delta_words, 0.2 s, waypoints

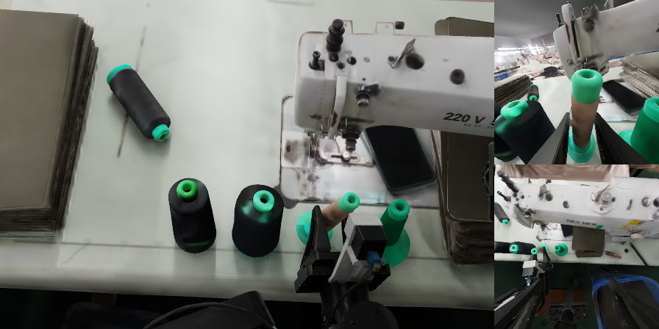R 272 531 273, 1 86 50, 100 -1 0, 95. L 108 757 335, -9 1 100, 98 20 8, 36. Camera 849, 0 88 48, 100 0 0

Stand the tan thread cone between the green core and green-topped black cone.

R right 0 L down 16 near 3 tipaway 1 tipright 2 close 14
